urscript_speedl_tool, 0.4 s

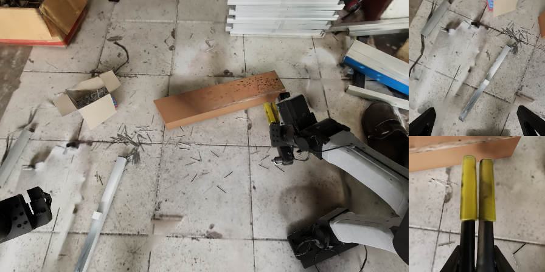R 237 709 355, -2 87 50, 99 -4 12, 37. L -357 503 84, -19 88 44, 93 1 38, 95. Camera 814, 0 90 43, 100 0 0

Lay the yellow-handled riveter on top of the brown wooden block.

speedl(in_tool([0.088, -0.050, 0.039, 0.59, 0.06, -0.76]), a=5) # right
rq_move(255) # right
speedl(in_tool([0.000, 0.000, 0.000, 0.00, 0.00, 0.00]), a=5) # left
rq_move(0) # left
